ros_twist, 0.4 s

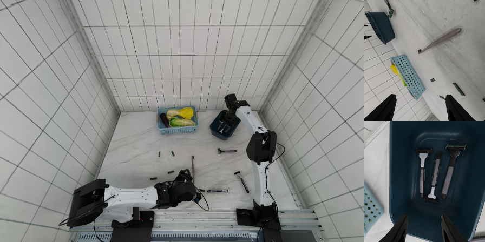R 531 -221 115, 33 5 -94, -51 -83 -22, 45. L 178 53 110, 76 -29 -59, -40 50 -76, 61. Camera -118 61 892, 65 0 -76, 0 -100 -1

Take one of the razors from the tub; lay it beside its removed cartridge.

right_twist: {linear: {x: 0.027, y: -0.038, z: -0.004}, angular: {x: 0.07, y: -0.01, z: -0.16}}
right_gripper: {position: 0.046}
left_twist: {linear: {x: 0.000, y: 0.000, z: 0.000}, angular: {x: 0.00, y: 0.00, z: 0.00}}
left_gripper: {position: 0.061}
